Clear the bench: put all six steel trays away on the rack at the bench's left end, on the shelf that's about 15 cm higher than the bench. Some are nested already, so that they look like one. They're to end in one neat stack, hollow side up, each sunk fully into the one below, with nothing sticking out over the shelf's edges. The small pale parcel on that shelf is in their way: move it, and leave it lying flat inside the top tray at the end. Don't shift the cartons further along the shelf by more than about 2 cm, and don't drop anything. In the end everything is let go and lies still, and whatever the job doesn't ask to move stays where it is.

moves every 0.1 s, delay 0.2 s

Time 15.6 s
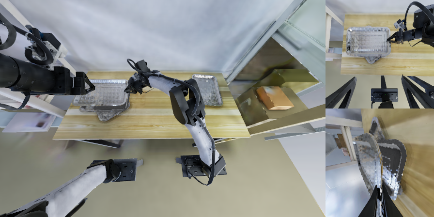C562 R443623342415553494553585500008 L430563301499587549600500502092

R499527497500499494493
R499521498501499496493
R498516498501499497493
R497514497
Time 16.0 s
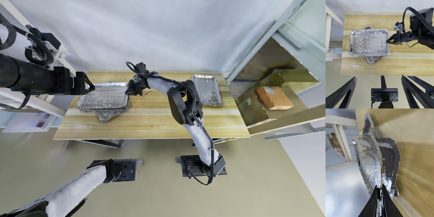C562 R443628342418557494557582499008 L430563301499587549600500502092

R497513497
R497514496500498498514
R498515496499498498512
R499515495499499498509
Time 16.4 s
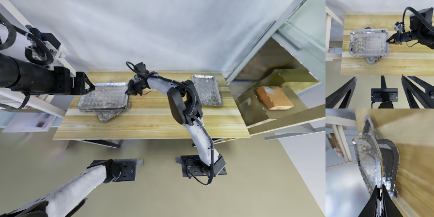C562 R443628342418557494557582500009 L430563301499587549600500502092

R502520496498501496500
R503520497498501496500
R503519497498501496500
R503516497498501496500
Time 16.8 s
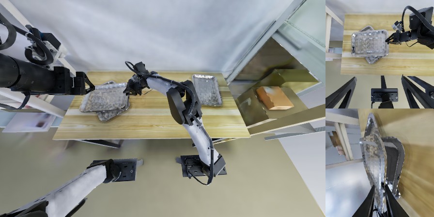C562 R442627342417555493555583502020 L430563301499587549600500502092

R502511497499501497500
R508506499
R513503500
R517497503
